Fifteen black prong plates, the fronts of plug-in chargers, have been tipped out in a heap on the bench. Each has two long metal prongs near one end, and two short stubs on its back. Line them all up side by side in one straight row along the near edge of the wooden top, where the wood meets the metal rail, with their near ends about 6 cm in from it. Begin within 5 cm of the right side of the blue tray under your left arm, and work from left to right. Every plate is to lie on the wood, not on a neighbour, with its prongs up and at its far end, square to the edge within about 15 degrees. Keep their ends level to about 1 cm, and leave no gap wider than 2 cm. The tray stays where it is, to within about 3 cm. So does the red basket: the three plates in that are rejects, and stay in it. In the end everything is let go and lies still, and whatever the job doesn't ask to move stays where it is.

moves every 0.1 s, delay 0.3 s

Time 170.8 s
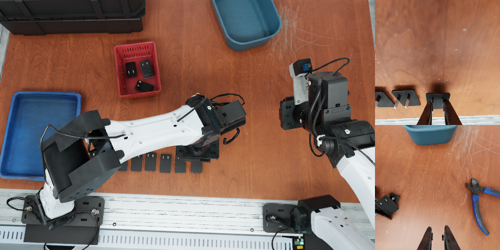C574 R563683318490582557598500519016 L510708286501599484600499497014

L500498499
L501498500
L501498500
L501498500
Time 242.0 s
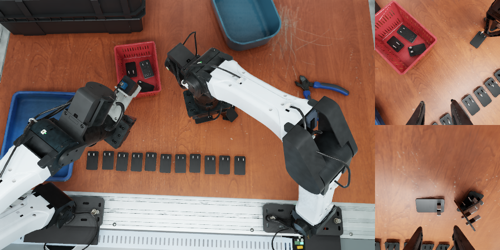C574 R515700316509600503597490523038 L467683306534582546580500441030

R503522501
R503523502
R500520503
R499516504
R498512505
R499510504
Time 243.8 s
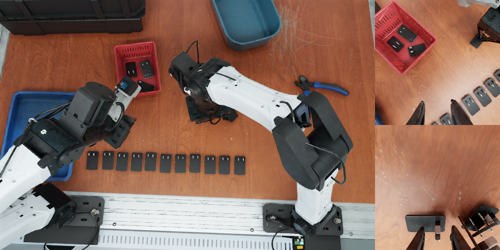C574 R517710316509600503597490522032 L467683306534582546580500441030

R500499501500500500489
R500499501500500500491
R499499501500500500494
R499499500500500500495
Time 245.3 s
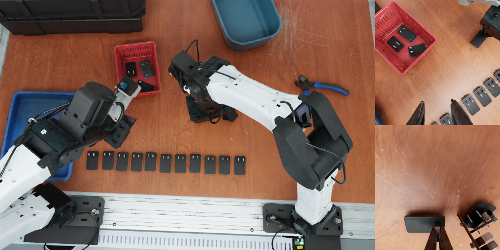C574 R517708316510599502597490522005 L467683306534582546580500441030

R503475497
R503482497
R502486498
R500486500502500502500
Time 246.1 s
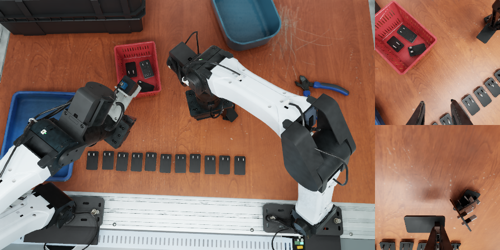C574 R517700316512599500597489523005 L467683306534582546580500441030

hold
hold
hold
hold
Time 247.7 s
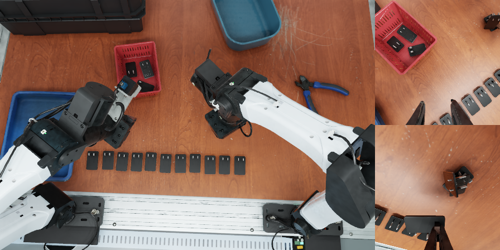C574 R529697305507600505581492558005 L467683306534582546580500441030

R520505481500471501500
R520505481500471501500
R520506480500471501500
R519506480500472501500
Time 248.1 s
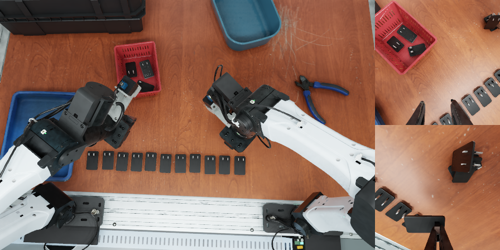C574 R536696299504600508563492577005 L467683306534582546580500441030

R518506480500472500500
R517508481500474500500
R517510481500475500500
R516512482499477500500
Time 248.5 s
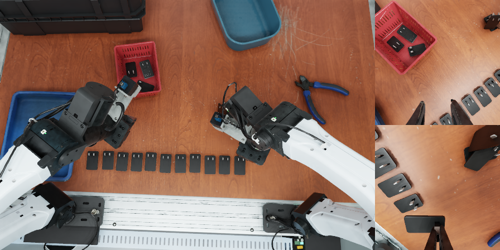C574 R544696293502600510541490591005 L467683306534582546580500441030

R514514484499477500500
R509518488499480500500
R505521491499482500500
R500522495499488501500
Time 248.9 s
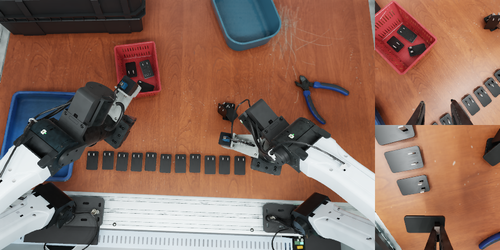C574 R549697288500599512520488597005 L467683306534582546580500441030

R497521497499492502500
R496517498499496503500
R495515498498497502500
R493515497498498502500
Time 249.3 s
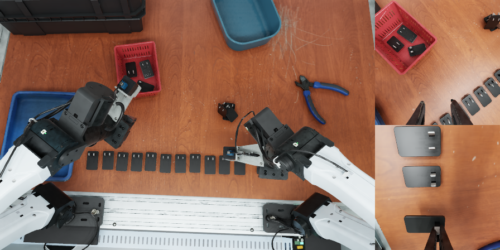C574 R552702286500599512505488599005 L467683306534582546580500441030

R492515496498498501500
R493515495
R492515494
R495513495
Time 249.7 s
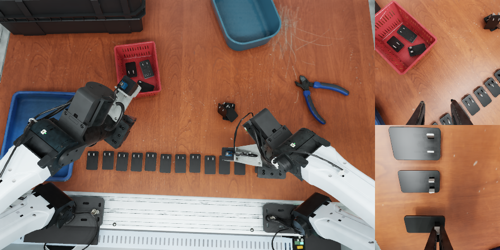C574 R551704287499599513503487599005 L467683306534582546580500441030

R497511495497501501500
R499509495497501501500
R500508494497501501500
R500508494497501501500
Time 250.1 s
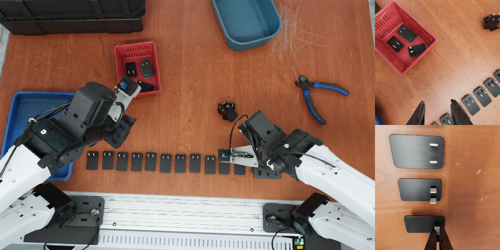C574 R549706287499599513501487599005 L467683306534582546580500441030

R500508494497501501500
R500507494
R499505496
R499502498
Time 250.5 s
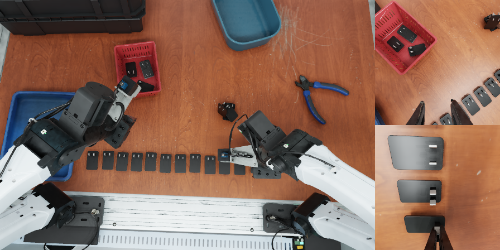C574 R549707286498599513501487599005 L467683306534582546580500441030

hold
hold
hold
hold
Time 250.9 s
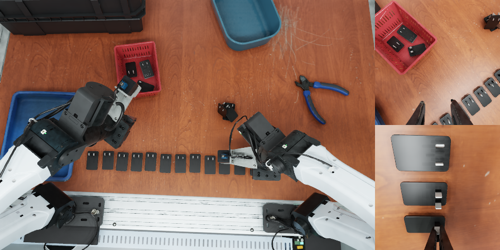C574 R549708285498599511502489599005 L467683306534582546580500441030

R501500500500500499515
R501500500500500499515
R501500500500500499510
hold
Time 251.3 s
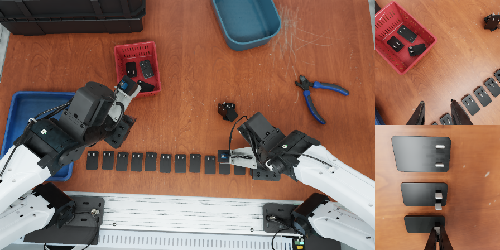C574 R549708285497599511502489599007 L467683306534582546580500441030

hold
hold
R500494500
R500489499
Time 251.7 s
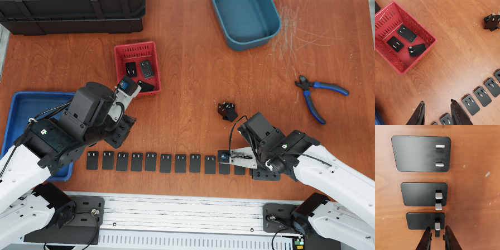C574 R549709285498599510502490599018 L467683306534582546580500441030

R500476499
R499463501
R495459510503504503500
R493463514503508503500
R491479521503515504540
R487490527504519505540
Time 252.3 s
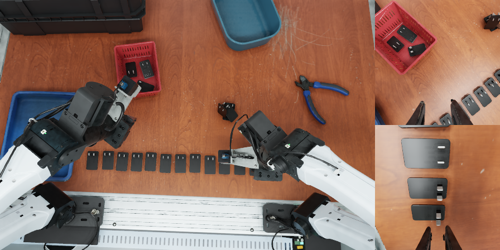C574 R549703285497599511503489599018 L467683306534582546580500441030

R485497532504522506525
R481498536506522508505
R478495539508522510500
R477494540509521511500
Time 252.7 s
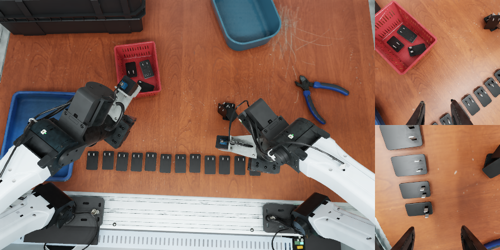C574 R546698290496599512515489598059 L467683306534582546580500441030

R478494539509520511500
R479494538509519510500
R480494536508518510500
R480493535508517510500
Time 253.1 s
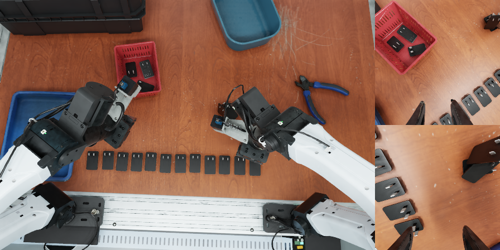C574 R542700298494599516535487593062 L467683306534582546580500441030

R481493535507517510500
R482492533507515510500
R485492527506511508500
R486491524506510507500
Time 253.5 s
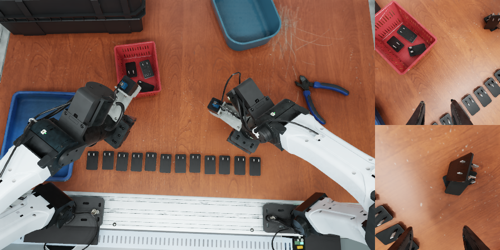C574 R538701305491597520551487585062 L467683306534582546580500441030

R487491523506509507500
R488492523506508507500
R489492520505507506500
R490492520505506505500
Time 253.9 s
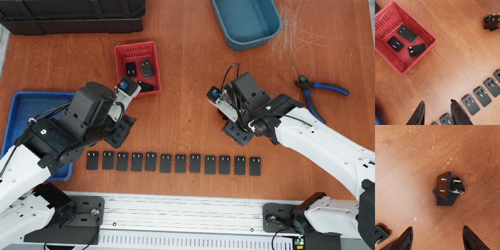C574 R535701310489597524560487579062 L467683306534582546580500441030

R489491521505506506500
R489491521505506506500
R489491521505506506500
R490491518505505505500
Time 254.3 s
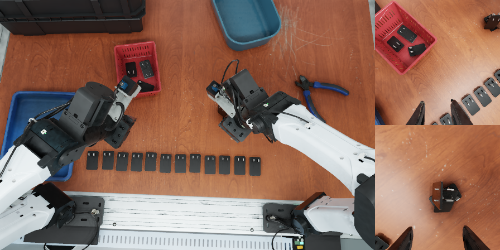C574 R534702312488596525565488575062 L467683306534582546580500441030

R491491515505503504500
R493491513505502504500
R493491513504501503500
R494491513504501503500
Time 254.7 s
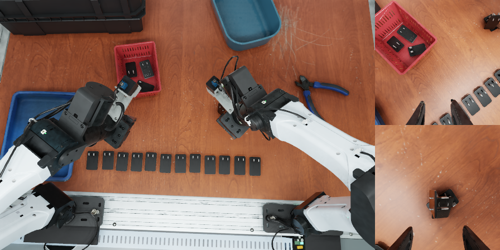C574 R533702314487596527569489572062 L467683306534582546580500441030

R494491512504501503500
R495493511504501503500
R497496507503501502500
R498498504
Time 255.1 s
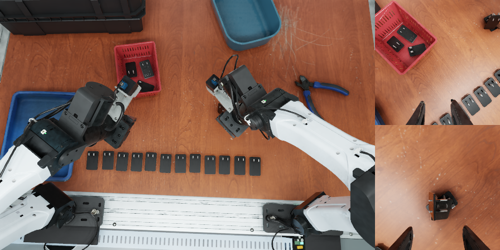C574 R532701315487595528570489571062 L467683306534582546580500441030

R499498502
hold
hold
hold
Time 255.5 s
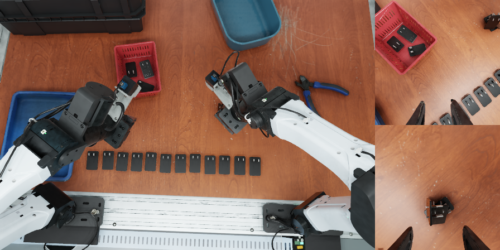C574 R531700317485594531570488570062 L467683306534582546580500441030

hold
R504489500501505501494 L515504503499502500531
R507477500503509503494 L529507505497503499531
R509473500503511503489 L533507507497503499516
R513466500505513504489 L540502510498503497500
R517465499505515503489 L542498513500502495500
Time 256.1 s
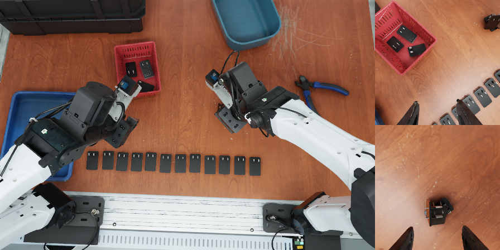C574 R531699318485594531572489569058 L468684306534583545580500440052

R517476497503512501489 L535496512501501495500
R522480497503513501489 L535499511500501496500
R528483497503514502491 L537501510499501496500
R534486497503515503495 L543503511498502496500
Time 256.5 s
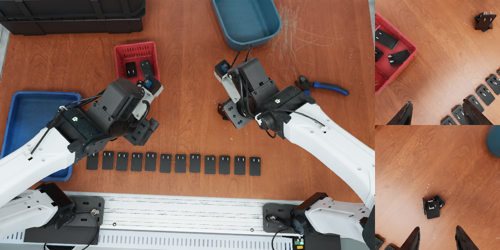C574 R533689319483591538580490559042 L479687308536585539577497436060

R536491496504514503500 L543504511497502496500
R536501493502513502500 L540503509497502496500
R534507491501511502500 L539502508498502496500
R531507493502510503500 L538503506497503496500
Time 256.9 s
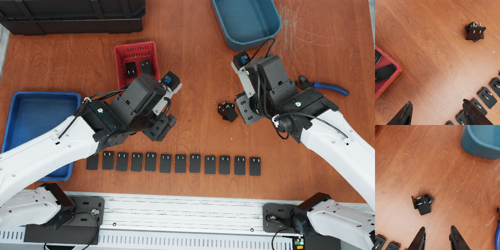C574 R539682320484588545588492547031 L489690310538585536575494434060

R527505495503509504500 L537504505497503496500
R523504497503508504500 L535505505497503496500
R520504498503507505500 L533505503497503497500
R518505497503507505500 L532505502497503497500
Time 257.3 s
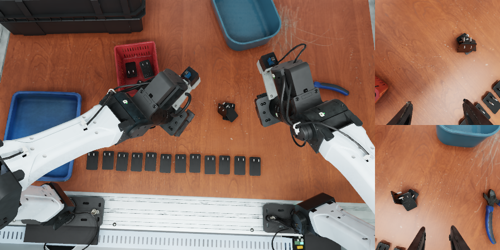C574 R551682319489586550594493534031 L500691314540585534574492433060

R517504497503506505500 L531505502496503497500
R515503497503505505500 L529505501496502497500
R514504498503504505500 L527505501496502498500
R508505497502502503500 L521504498497502498500
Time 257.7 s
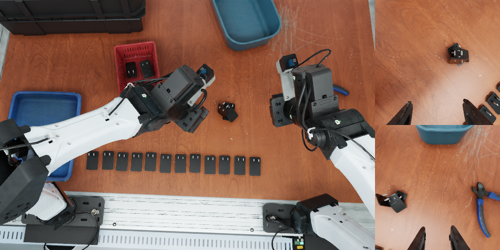C574 R558682319490584554597496524031 L508693316542585531572489432060

R502505496 L518504498497502498500
R498505497 L516505497497502499500
R498505497 L517505498497502499500
R498505496 L515505497498502499500
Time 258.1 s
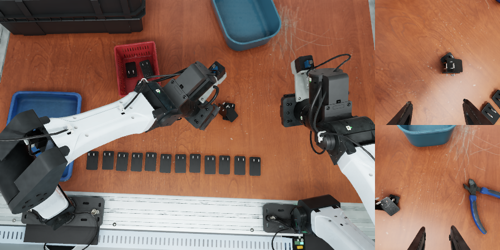C574 R564682319491582557599499517031 L515694317544585529571487431060

R498505496 L514505496497502499500
R499504497 L514505497497502499500
R499502499 L516505498497502499500
L514505497497502500500
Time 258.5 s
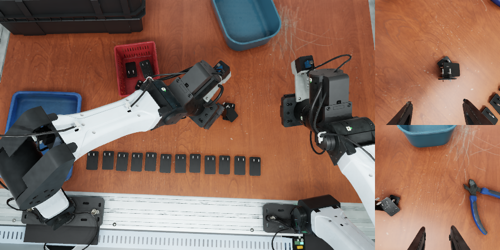C574 R563682319491582557599500517031 L517694318545585528570486430060

L511505495
L508504494
L506505494
L505505494
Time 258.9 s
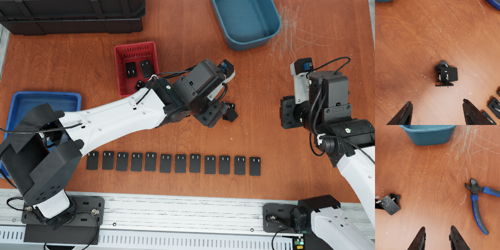C574 R563683318490582557598500518031 L520695319546584527570485430060

L505506494
L504506494
L502504495
L500502498
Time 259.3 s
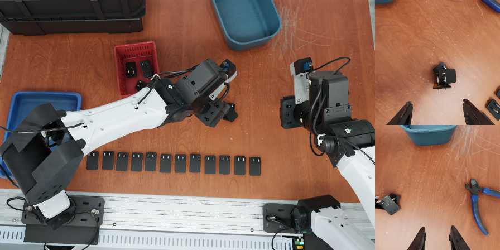C574 R563683318490582557598500518031 L521695318546584527569484430060

hold
hold
hold
R491505498496495498531 L485496499502498500494
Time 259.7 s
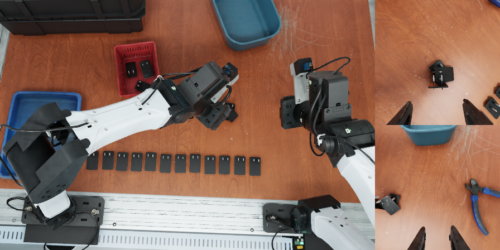C574 R563683318490582557598500518031 L522696317546586524569483429060

R483509497493490495531 L471493497503497501494
R481510496491489494517 L465492496504496501489
R480510497489487493500 L460485496506496501489
R478506499490485493500 L457482498507495501489
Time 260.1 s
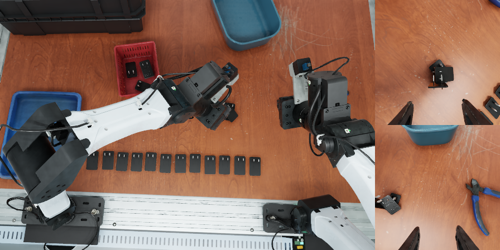C574 R562684318489582556598499521053 L521697316545586524569483430057

R483502500492488494500 L465487500506496501489
R483505498491487494500 L463490499506496502489
R483506497490486494500 L460493498506496503491
R478508497489484495500 L453494495506496504495
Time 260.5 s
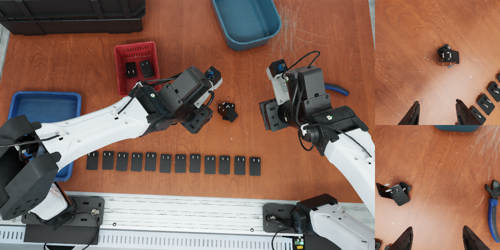C574 R554688317486589544594497535062 L511693313545585527571484432041

R477509496488483495500 L453490495507496504500
R479509494488484496500 L456490496507496504500
R479508494488484496500 L457493495506497505500
R481507494489485497500 L458497495505497505500
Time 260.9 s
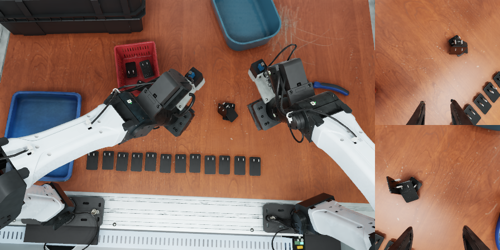C574 R548691317485593534587496549062 L501690312543585531574487434030

R481507494489485497500 L459498494504497505500
R483506494490486498500 L461499493504497505500
R484506493490487498500 L463499493504497505500
R490504494492491499500 L464500494504497505500
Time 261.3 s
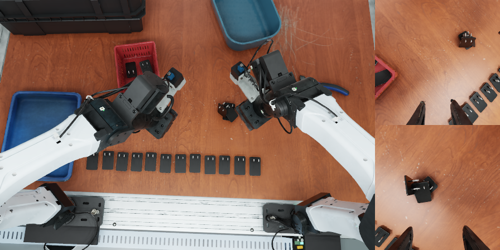C574 R542694316484596522578499562062 L490686310542583537576490436030

R495502495494494499500 L465501494504497506500
R499500496495497499500 L467501494503498506500
R499499497496498499500 L469502494503498505500
R499499497496499499500 L475504496502499505500
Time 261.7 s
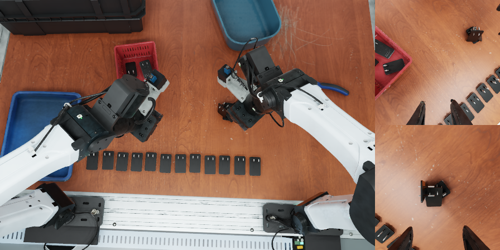C574 R537697315483597514571502571062 L482684309540582541578493438030

R499499497496499499500 L477506495502499505500
R500500498497500499500 L480505495502499504500
R500500498 L480505495502499504500
R501500498 L483504496502499503500
